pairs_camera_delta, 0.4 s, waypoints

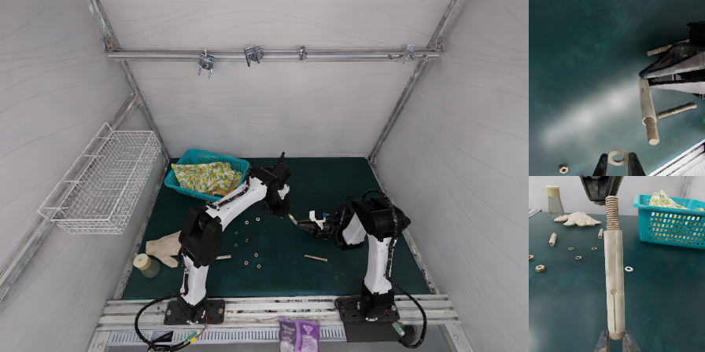R 146 204 909, -99 -5 16, 14 -80 59, 10. L 68 152 838, 33 60 73, 89 7 -46, 14. Camera 882, 1 -65 -76

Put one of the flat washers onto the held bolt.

R: position x=+0 y=+0 z=+0 rotation rx=+0.0 ry=-0.4 rz=-0.2 grip=-10 | L: position x=+17 y=-12 z=-9 rotation rx=+2.5 ry=+3.3 rz=-2.7 grip=-14
